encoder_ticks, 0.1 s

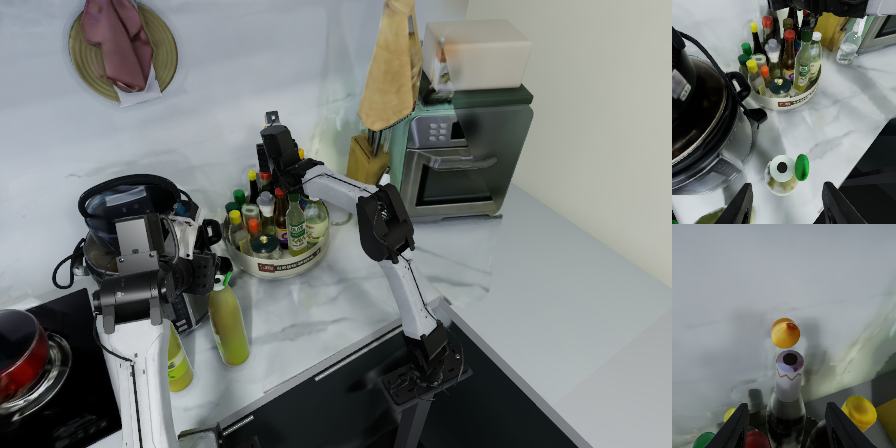R joints 19 121 110 -6 29 7, 614 -133 303, 95 -20 -25, -20 -98 1, 53. L joints -12 56 87 -70 20 15, 217 142 374, 64 -49 -59, -61 -79 0, 49. Camera -370 167 973, 65 -32 -68, -44 -90 0
2259,3420,3301,1977,2378,2133,53,1906,2687,3037,1255,2274,2222,49

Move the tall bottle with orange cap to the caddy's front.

2258,3423,3305,1980,2377,2133,52,1906,2687,3037,1255,2274,2222,49
